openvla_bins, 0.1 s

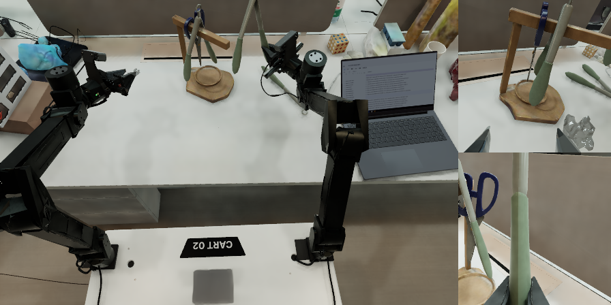R 120 -341 911, -69 -66 29, 72 -66 20, 15. L -294 -228 815, 58 -58 57, 81 31 -50, 46. Camera 847, 0 -48 -88

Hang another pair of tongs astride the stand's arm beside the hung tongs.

125 136 137 134 125 122 0 128 128 128 128 128 128 131
